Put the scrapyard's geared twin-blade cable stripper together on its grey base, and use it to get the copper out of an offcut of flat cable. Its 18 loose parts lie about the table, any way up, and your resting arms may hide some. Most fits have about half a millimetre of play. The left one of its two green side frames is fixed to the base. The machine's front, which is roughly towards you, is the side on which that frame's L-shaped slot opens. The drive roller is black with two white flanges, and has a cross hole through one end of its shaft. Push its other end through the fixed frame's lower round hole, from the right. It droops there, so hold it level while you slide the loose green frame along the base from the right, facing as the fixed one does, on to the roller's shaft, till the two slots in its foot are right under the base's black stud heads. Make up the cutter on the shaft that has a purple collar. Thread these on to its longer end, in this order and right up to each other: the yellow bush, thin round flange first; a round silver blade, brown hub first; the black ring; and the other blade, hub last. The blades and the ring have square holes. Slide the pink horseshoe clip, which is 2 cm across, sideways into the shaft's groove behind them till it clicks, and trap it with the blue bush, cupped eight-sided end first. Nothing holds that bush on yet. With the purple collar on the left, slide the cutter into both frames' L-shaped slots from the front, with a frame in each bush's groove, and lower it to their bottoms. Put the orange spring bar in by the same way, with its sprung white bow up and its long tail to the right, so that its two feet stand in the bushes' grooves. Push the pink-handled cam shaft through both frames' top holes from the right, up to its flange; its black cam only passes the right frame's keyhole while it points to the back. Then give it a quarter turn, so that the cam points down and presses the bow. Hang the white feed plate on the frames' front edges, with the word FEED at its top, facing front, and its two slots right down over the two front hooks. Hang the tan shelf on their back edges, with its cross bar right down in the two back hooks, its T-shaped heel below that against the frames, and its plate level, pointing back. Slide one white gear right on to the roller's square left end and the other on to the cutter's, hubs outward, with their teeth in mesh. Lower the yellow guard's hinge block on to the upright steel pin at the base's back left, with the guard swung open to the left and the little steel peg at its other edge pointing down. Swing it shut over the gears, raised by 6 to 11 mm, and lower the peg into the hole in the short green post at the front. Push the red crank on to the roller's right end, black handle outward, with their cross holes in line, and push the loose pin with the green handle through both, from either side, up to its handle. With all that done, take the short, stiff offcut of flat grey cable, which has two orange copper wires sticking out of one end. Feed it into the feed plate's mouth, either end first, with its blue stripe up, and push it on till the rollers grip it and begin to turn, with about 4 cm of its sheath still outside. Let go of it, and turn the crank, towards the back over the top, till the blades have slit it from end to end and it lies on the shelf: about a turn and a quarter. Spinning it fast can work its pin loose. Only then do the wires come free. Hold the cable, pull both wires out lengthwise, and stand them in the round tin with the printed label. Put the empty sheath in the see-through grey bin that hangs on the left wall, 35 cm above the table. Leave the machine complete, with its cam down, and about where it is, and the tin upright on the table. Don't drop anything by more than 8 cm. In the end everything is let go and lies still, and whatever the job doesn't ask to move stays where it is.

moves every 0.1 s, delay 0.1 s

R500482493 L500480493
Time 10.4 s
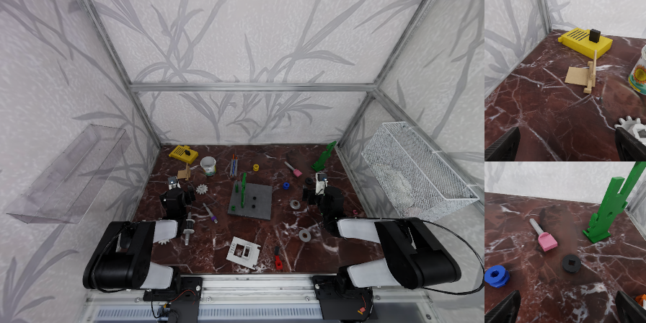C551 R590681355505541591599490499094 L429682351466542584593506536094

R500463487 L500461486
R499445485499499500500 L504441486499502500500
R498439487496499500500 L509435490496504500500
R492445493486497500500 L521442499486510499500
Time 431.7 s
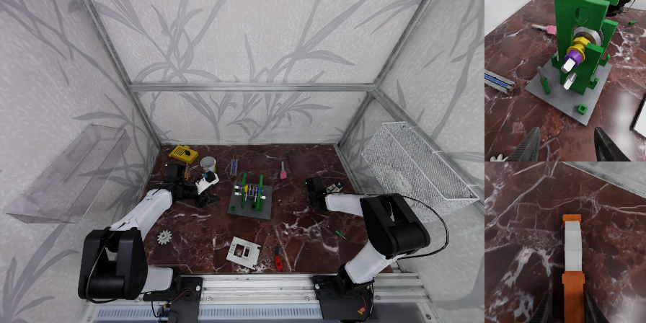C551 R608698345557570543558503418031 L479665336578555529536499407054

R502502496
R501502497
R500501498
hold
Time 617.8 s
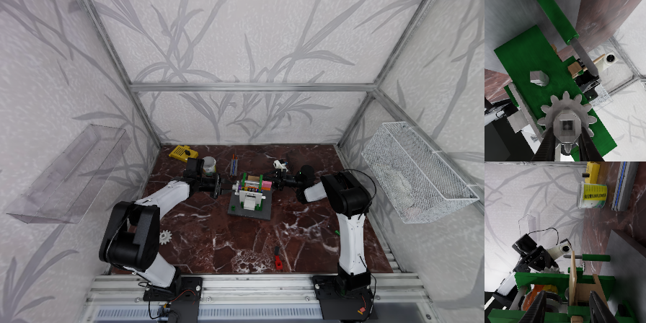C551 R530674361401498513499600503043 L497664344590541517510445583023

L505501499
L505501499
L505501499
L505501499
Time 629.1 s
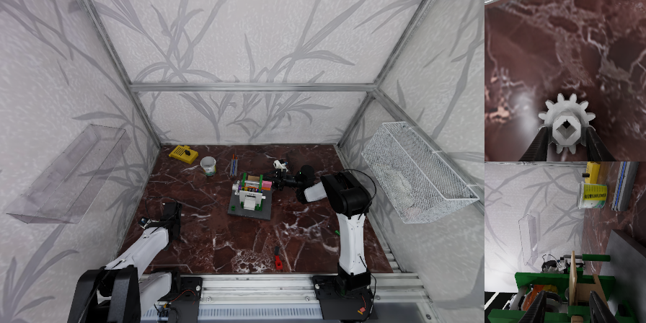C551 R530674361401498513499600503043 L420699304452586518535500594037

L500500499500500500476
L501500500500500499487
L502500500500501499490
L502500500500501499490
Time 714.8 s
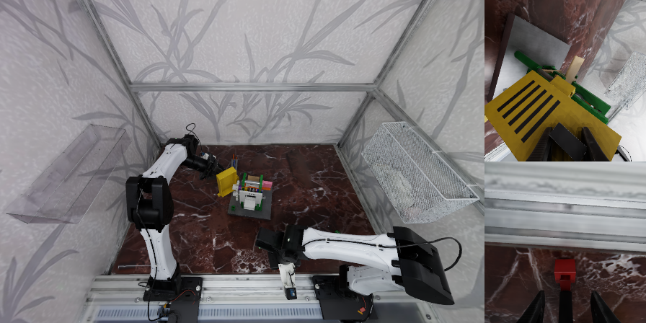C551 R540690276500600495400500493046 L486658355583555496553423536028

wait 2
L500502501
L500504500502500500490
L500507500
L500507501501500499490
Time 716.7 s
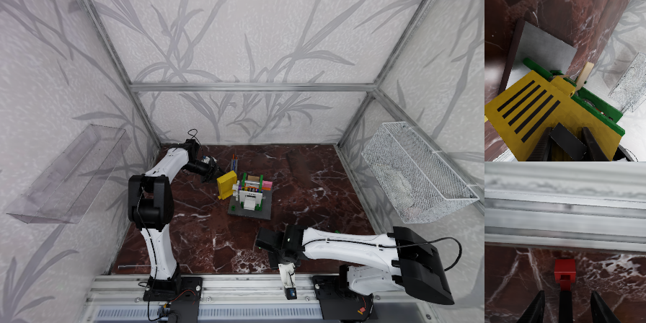C551 R540690276500600495400500493046 L486664355583556496553423535028

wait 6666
L501500499499494501490
L503500497499488502490
L503499495500483502490
L504498495500481502490
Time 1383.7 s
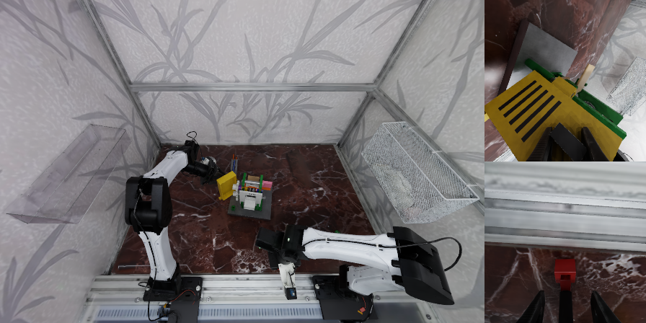C551 R540690276500600495400500493046 L486665354583556503551423539028

L504498495499479502490
L504498496499479501490
L504498496499478501490
L504498496499478501490
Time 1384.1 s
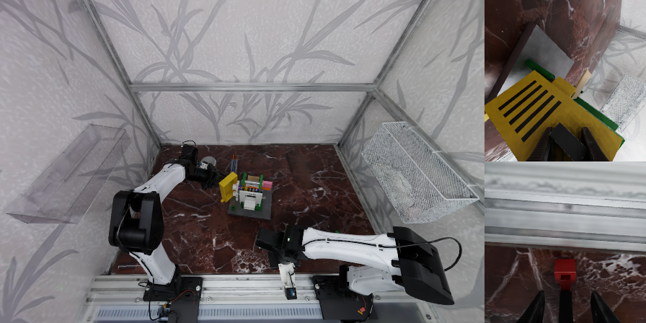C551 R540690276500600495400500493046 L487665352580557520542423549028

L505498496499478501490
L505498497499478500490
L505499497499478500490
L505499497499477500490
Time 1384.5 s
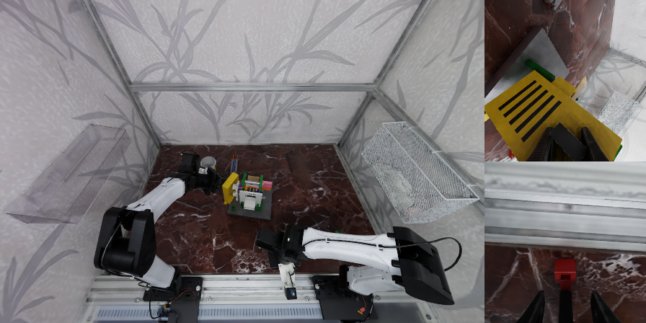C551 R540690276500600495400500493046 L489665350574557535532424556028

L505499497499477500490
L505499498499477499490
L505499498499477499490
L505499498499477499490
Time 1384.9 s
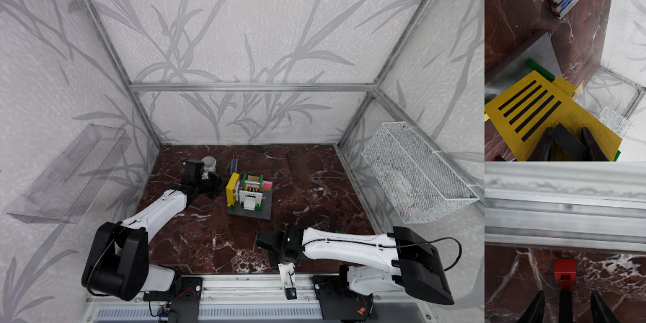C551 R540690276500600495400500493046 L490665348565558549520424562028

L503499500500482499490
L501499501500488499490
L500500502500493499490
L499500502501495500490
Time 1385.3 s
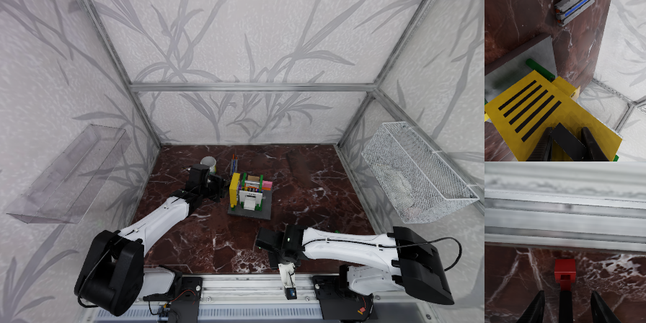C551 R540690276500600495400500493046 L491665348559558556512425565028

L499500502501496500490
L499500502502496500490
L499500502502497500490
L499500502502497501490
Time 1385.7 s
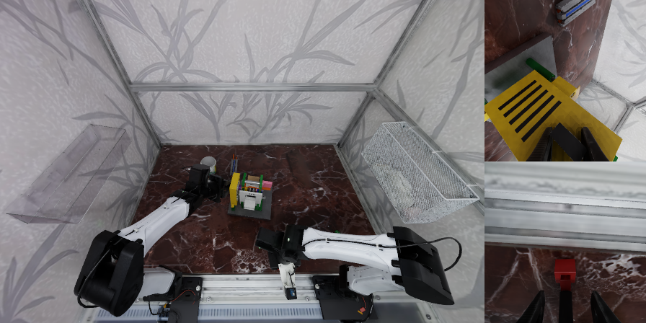C551 R540690276500600495400500493046 L491665348559558556512425565028

L499500502502497501490
L499500502502497501490
L499500502502497501490
L499500502502497501490
L499500502502497501490
L499500502501497500490
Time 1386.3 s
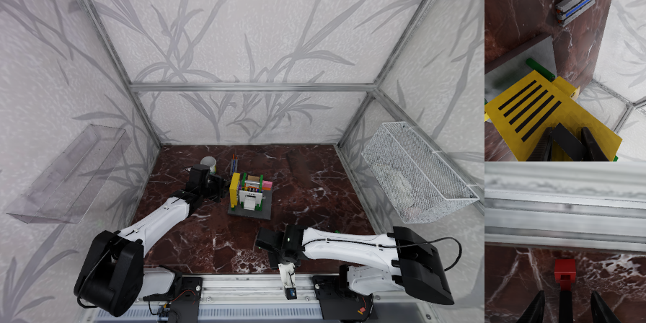C551 R540690276500600495400500493046 L491665347558558557512425565028

L499500502
L499499502
L498499502
L498499502
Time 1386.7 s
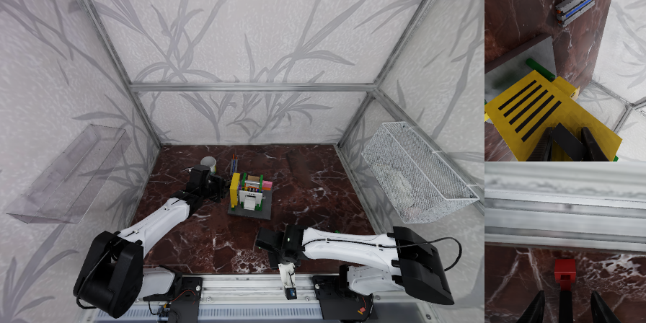C551 R540690276500600495400500493046 L491665347558558557511425565028

L499499502
L498499502
L498500502
L498500502
L498499502
L498499502
L498499502
L498499502
L498499502
L498499502
L498499502
L499499502
L499499502
L499499502
L498499502
L499499502
L499499502
L499499502
L498499502
L498499502
L499499502
L499500502
L498499502
L498499502
L499499502
L499501502
L499502502
L498504502
L498505502
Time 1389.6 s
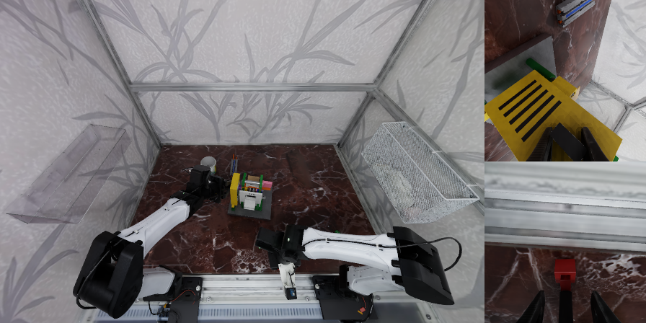C551 R540690276500600495400500493046 L491665347558558557510425565028

L498505502
L499506502
L499507502
L498508502
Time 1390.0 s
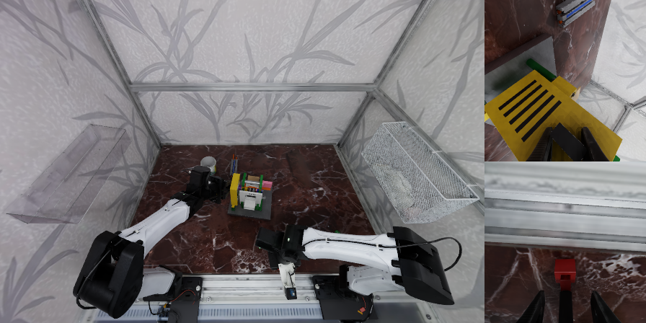C551 R540690276500600495400500493046 L491666347558557558510424565028

L499507503
L499506503
L499506503
L499506503
L499506503
L499506503
L499506503
L499505503
L499505503
L499505503
L499505502
L499505502
L498505503
L498505503
L499505502
L498505503500501502490
L498505503
L498505503
L498505503
L498505503
L498505503
L498505503
L498505503
L498505503
L498505503
L498505503
L498505503
L498505503
L498505503
L498505503
L498505503
L498505503
L498505503
L498505503
L498505503498502501490
L498504504496502500490
L498504504496502499490
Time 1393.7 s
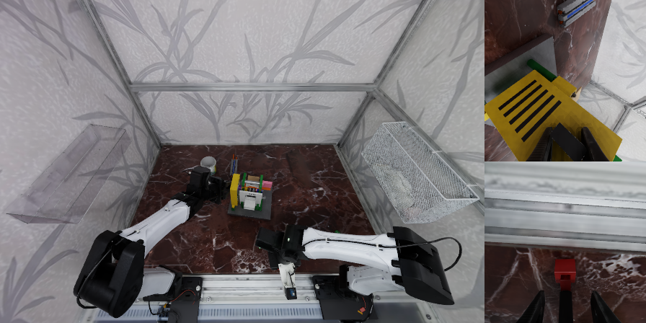C551 R540690276500600495400500493046 L491666347559557557509425565028

L499504503497502498490
L499501503497501499490
L499501503496501500490
L499501503496501502490
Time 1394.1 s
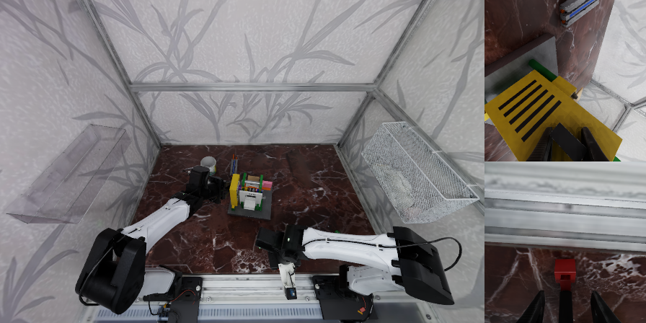C551 R540690276500600495400500493046 L491667348560557556510426566028

L500501503496501503490
L500501502498500503490
L499501502500500503490
L499502502
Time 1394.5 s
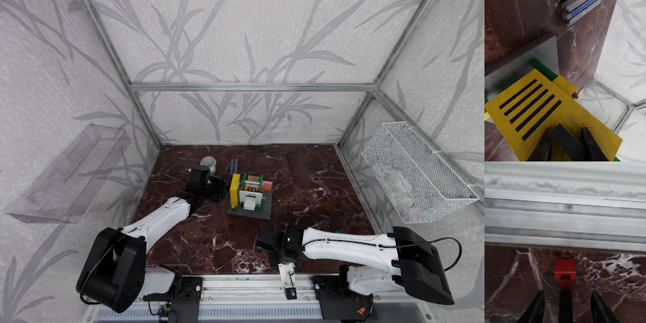C551 R540690276500600495400500493046 L491667347560558555511426567028

L499502502502500502490
L498503502502500501490
L498503502502500500490
L498502503501500500490
L499501503499500501490
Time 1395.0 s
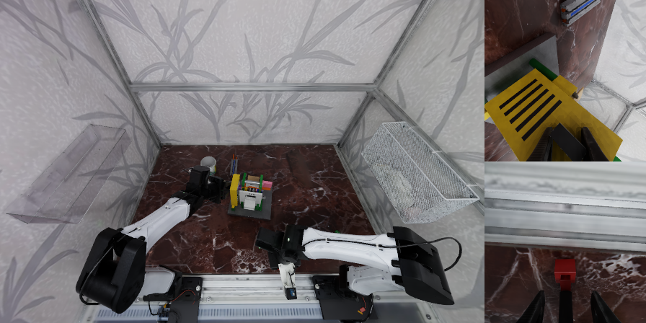C551 R540690276500600495400500493046 L491667347560558555510426566028

L499501503
L498501503
L498501503
L499501503
L499501503
L498501503
L498501503
L498501503
L499501503
L499501503
L499501503
L498501503
L498501503
L501498500500500500529
L503496496501500498529
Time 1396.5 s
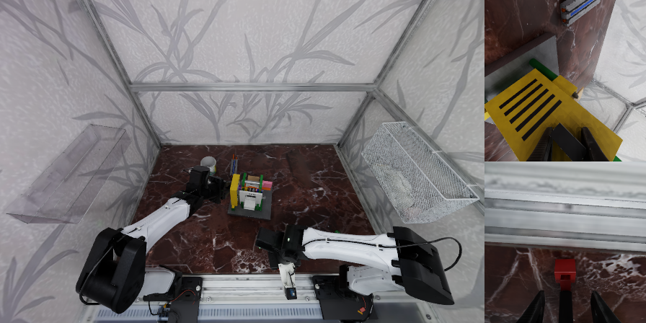C551 R540690276500600495400500493046 L492666347561557555510425566037

L501497496500499499519
L500502493
L500502492
L499502492
L499502492
L500502492
L499502492
L499502492
L500502492
L500502492
L500502492
L499502492
L499502492
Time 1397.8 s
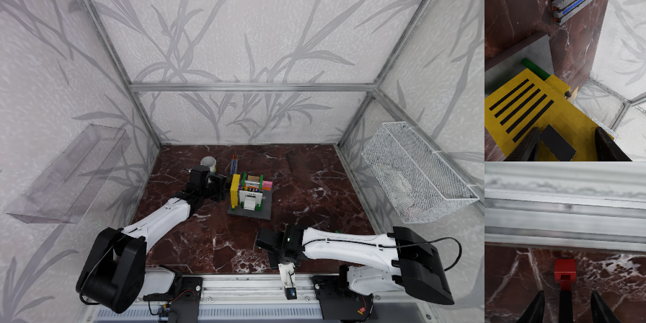C551 R540690276500600495400500493046 L492665349560555557510423563055

L500502492497500499500
L500502492497500499500
R501506499500500500492 L492497485497500500505
R501512499501499500492 L485492477497500500505
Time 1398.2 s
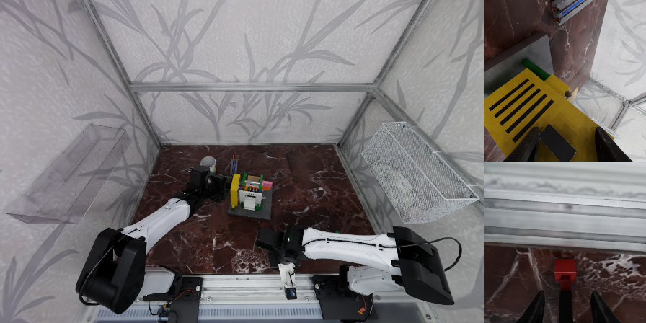C551 R540691276500600495400500493041 L492664348561554558509422562058

R502518498 L479482478499502503500
R502521499 L474479484500504507500
R499519500 L473479502502507517500
R498517500 L472476518506510526500
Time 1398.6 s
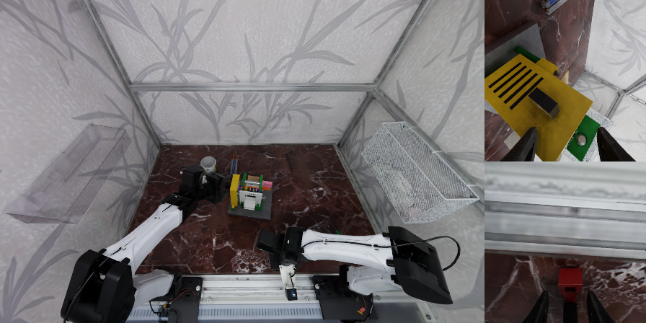C551 R541696276501600495400501493039 L489651346563551558516418555059

R496514501 L480493532506511533500
R497514500 L484519539503511538500
R498510500 L487546539499510542500
R499507500 L486554539499510544500
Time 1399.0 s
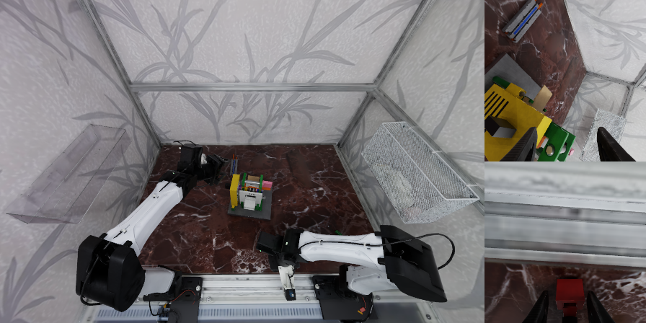C551 R541699276501600495400500493039 L489648360556559558541420543059

R499504500 L488551537500512544500
R500504500 L486547538501513544500
R501504499 L484549536501514544500
R501504499 L483553532500514544500
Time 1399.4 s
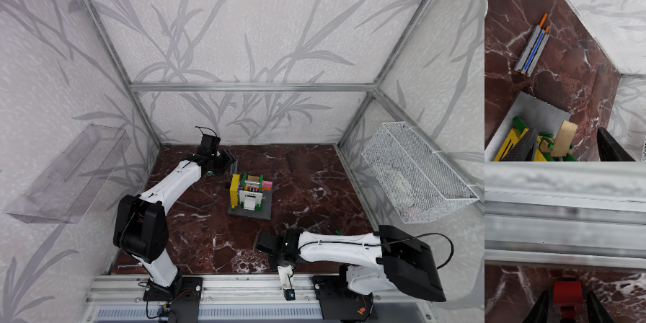C551 R540699276500600495400499493039 L494659374542573554572437529059

R501504499 L482557527498515544500
R501504499 L482558524497516543500
R502504499 L481557520496517542500
R502504499 L479556517495517542500
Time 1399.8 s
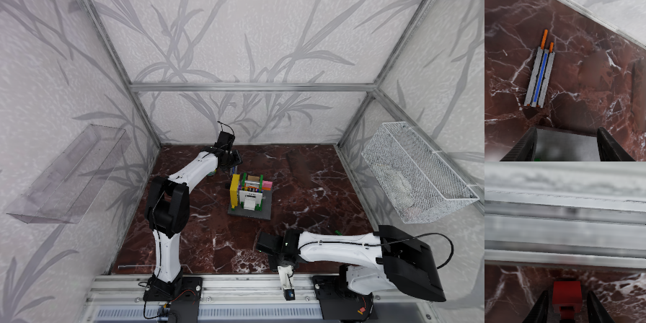C551 R540699276500600495400499493039 L497674385526582551593464511059

R501503500 L477550511494515538500
R501502500 L476544506494513534500
R501502500 L473531498493507526500
R501502500 L472520495494503519500
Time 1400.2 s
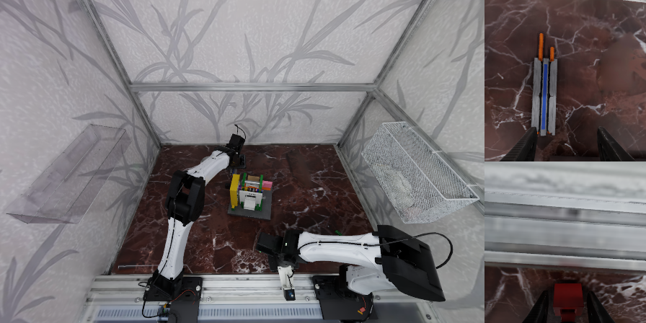C551 R540699276500600495400500493039 L499685390513587548599488495059

R501502500 L472513494494499514500
R501502500 L474511494494498512500
R501502500 L475511494494497511500
L476512494494497510500
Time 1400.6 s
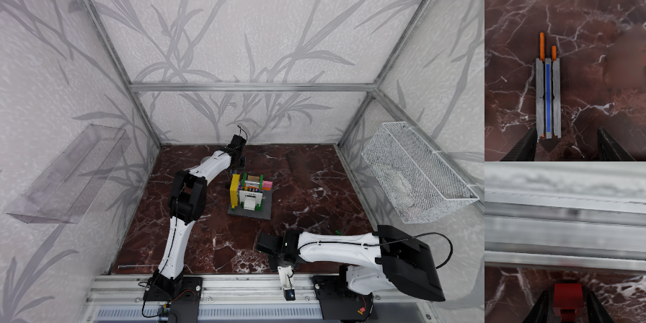C551 R540700276500600495400500493039 L498685390510587549599492493059

L476514493494497510500
L475515493494497510500
L475515493494497510500
L476515493494497510500
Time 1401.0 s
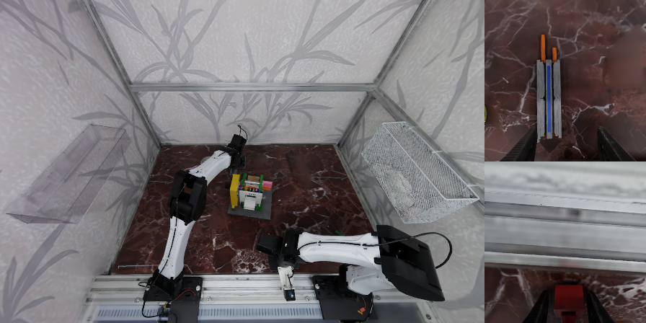C551 R541700276500600496400500493039 L498685390510587549599493493059

L476515493494497509500
L476515493494497509500
L476515493494497509500
L500500500500500500500
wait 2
L495503498
L492504497498498502500
L491504497497498502500
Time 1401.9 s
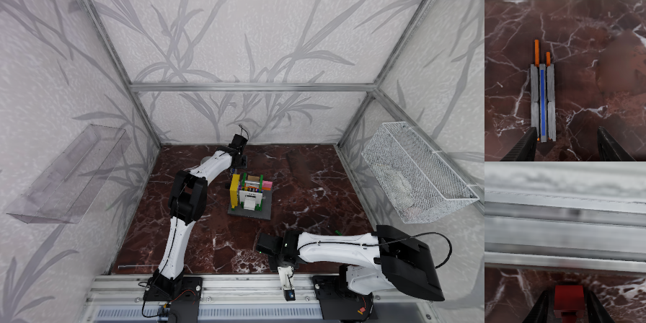C551 R541700276500600496400500493039 L501684391512585551599491491059

L493504496497499502500
R500500500500500500475 L493504496498499502500
R500500500500500500475 L494504496497499502500
R500500500500500500487 L494504496497499502500
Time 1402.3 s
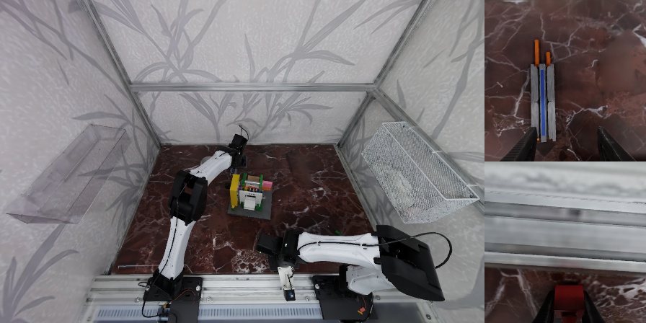C551 R541700276500600496400500493024 L501684391512585551599491491059

R500500500500500500490 L494504496497499502500
R500500500500500500490 L494504496498499502500
R500500500500500500490 L494504496498499502500
L494503497498499502500
L494503496498499502500
L494503496498499502500
L494503497498499502500
L494503497498499502500
L494503497498499502500
L494503497498499502500
L494503497498499502500
L495502498
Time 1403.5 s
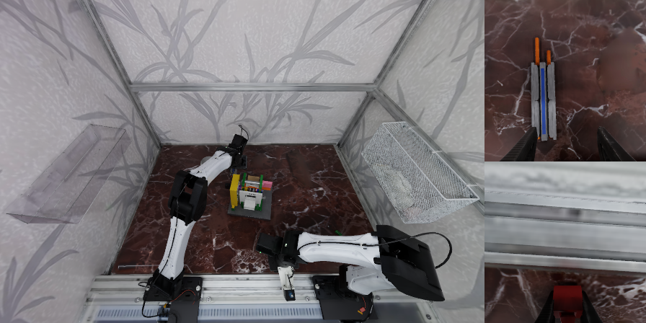C551 R541700276500600496400500493024 L500684390512586550599491491059

L495502498
L495502499
L495502499
L495501499
L495502499
L495501499
L495502499
L495502499
L495501499
L495501499
R500490500 L495502499
R500481500 L495501499
R500473500 L495501499
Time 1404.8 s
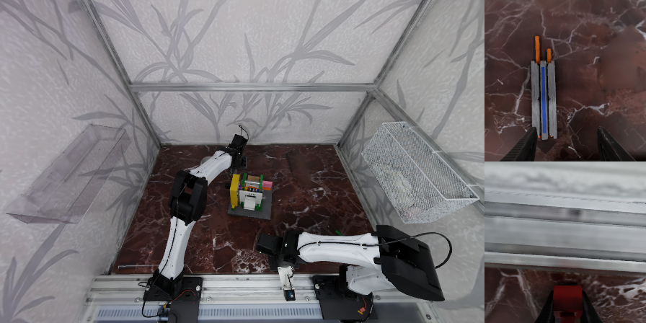C551 R541699276502600495400501493024 L500684390512586549599492491059

R498467501 L495501499
R499474500 L495502499
R501483499 L495502499
R503491499 L496501499
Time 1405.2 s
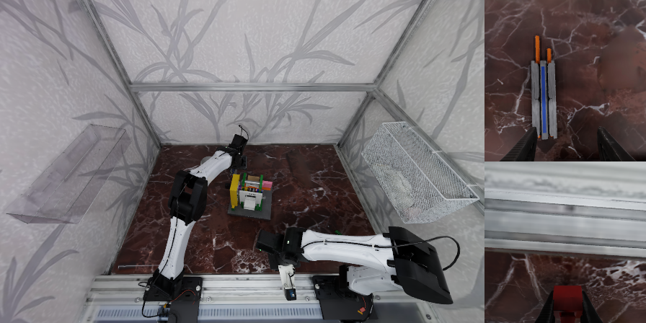C551 R541693276501600495400501493024 L500684390512586549599492491059

R501492500 L495501499
R498492501 L496501499
R498492501 L496501500
R497492501 L496501500
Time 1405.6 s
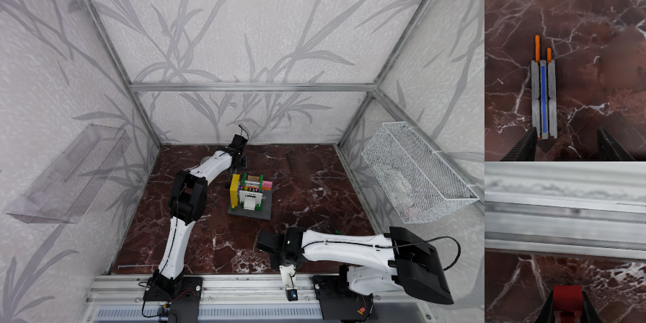C551 R541693275502600495400502493024 L500684390512586549599492491059

R497492501 L496501500
R497492501 L496501500
R497492501 L496501500
R497492501 L496501500
R497493501 L496501500
R498494501 L496501500
R499497501 L496501500
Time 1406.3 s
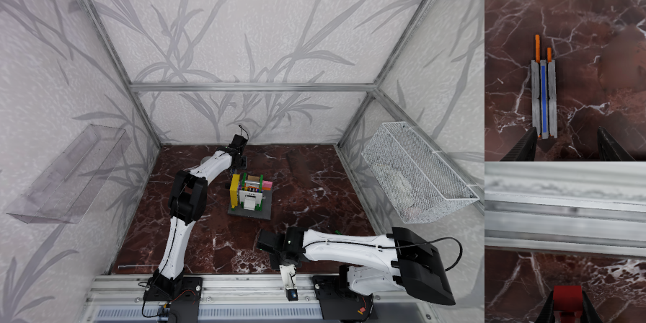C551 R541692276501600496400500493024 L500685390511587549599492491059

L496501500
L497501500
L497500500
L498500500
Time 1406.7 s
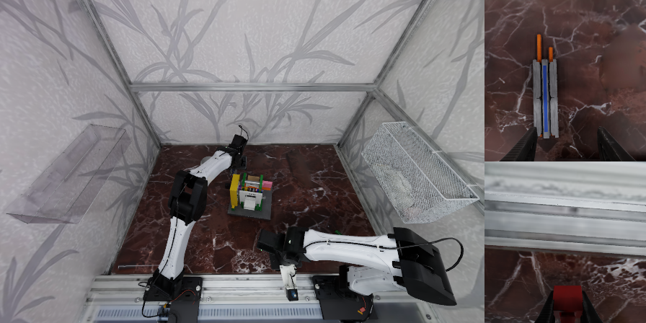C551 R541691276501600496400500493024 L499685390510587549599493492059

L498500500
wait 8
R493501505497507505490
R485503510495515510490
R477503517491522517490
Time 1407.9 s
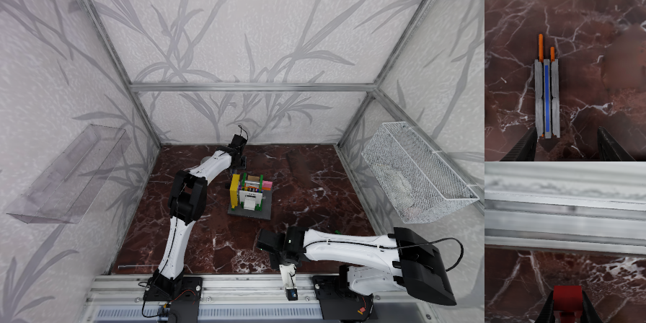C551 R539691278496600494400496500024 L499685390510587549599493492059

R471503520489527521490
R470501523488528524490
R469499524487528525490
R469495528487528527490
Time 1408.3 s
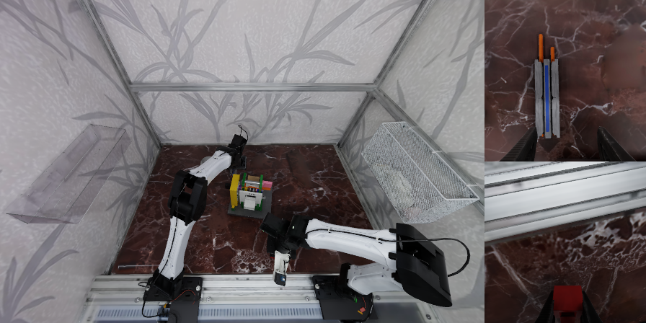C551 R533691287474596490407478531024 L499685390510587549599493492059

R469491531487527529490
R473487535488526530490
R476483538488525532490
R480477542489524533490
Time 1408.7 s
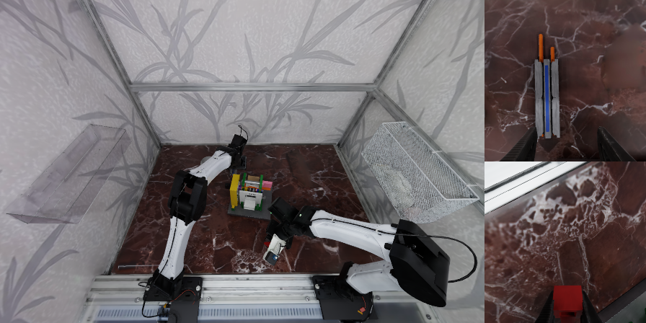C551 R530689298452587492425464556024 L499685390510587549599493492059

R484472544490523535490
R491466547492521536490
R497463548493520537490
R507456548495518538490
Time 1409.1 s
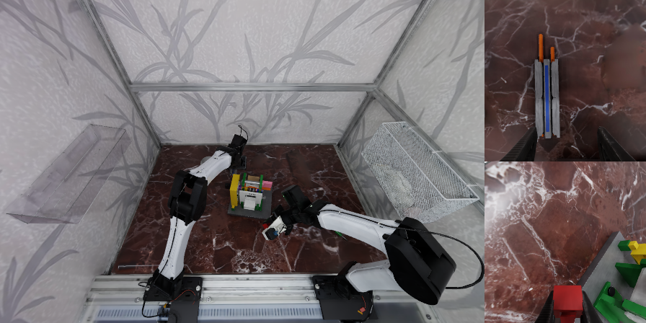C551 R530683314428569503457452577024 L499685390510587549599493492059

R515452547497516539490
R520467547502513538490
R521482546506511536490
R515504535509508529490
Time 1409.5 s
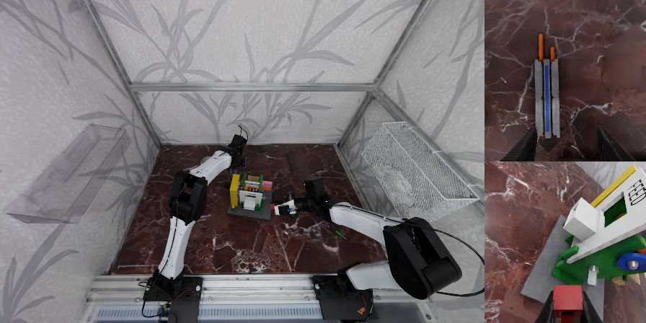C551 R540678332411541523497446584024 L499685390510587549599493492059

R510513526512506523490
R496501516514503517490
R485488513515500513490
R479479510514499510490
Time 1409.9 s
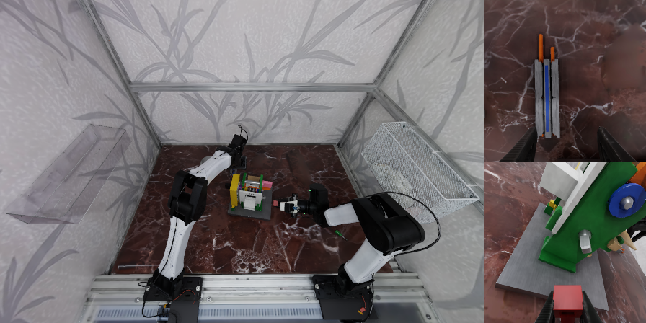C551 R542685337409529530509444582024 L499685390510587549599493492059

R476482506510499507490
R482488505507499505490
R491492505505501503490
R497495505504501503490
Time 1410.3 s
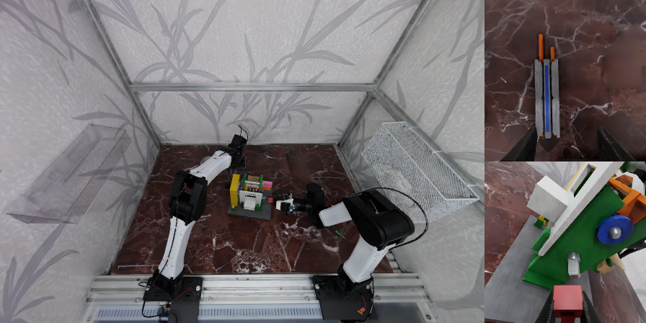C551 R536681338407523530510439579024 L499685390510587549599493492059

R498497502503501502490
R498498501503500502490
R498498501503500502490
R498498500503500502490
